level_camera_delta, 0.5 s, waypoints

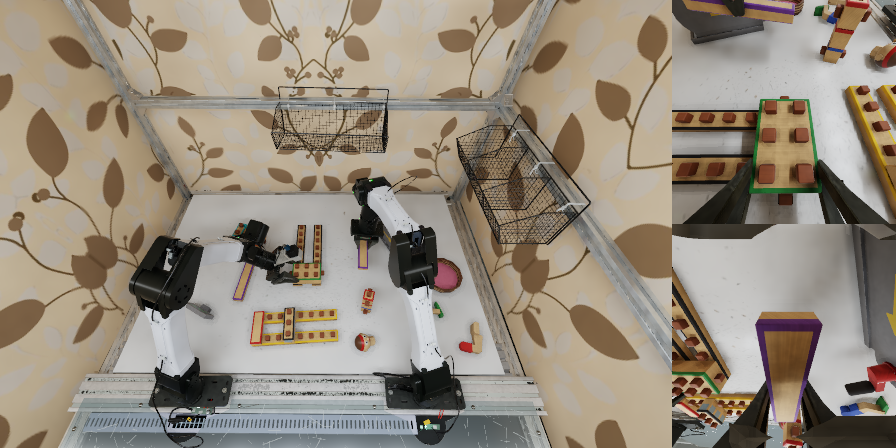R 90 775 531, -8 99 -11, 100 8 -5, 31. L -135 820 458, 78 63 0, 0 -1 -100, 63. Camera 867, 0 78 63, 100 0 0

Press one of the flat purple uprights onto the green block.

R449467499528453556475 L499504501501500502475
